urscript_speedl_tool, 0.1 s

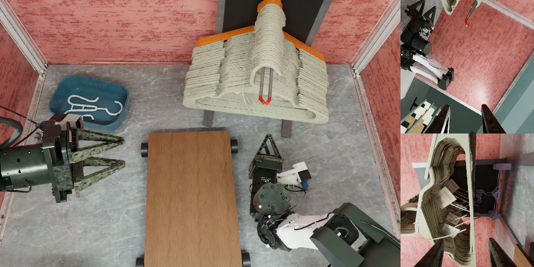R 180 746 346, 16 -1 99, -3 100 2, 55. L -123 426 181, 94 22 26, 7 -86 50, 39. Camera 913, 1 89 45, 100 -1 0

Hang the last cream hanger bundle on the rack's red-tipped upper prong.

speedl(in_tool([0.001, -0.006, -0.001, 0.02, 0.00, -0.02]), a=5) # right
rq_move(102) # right
speedl(in_tool([0.000, 0.000, 0.000, 0.00, 0.00, 0.00]), a=5) # left
rq_move(144) # left
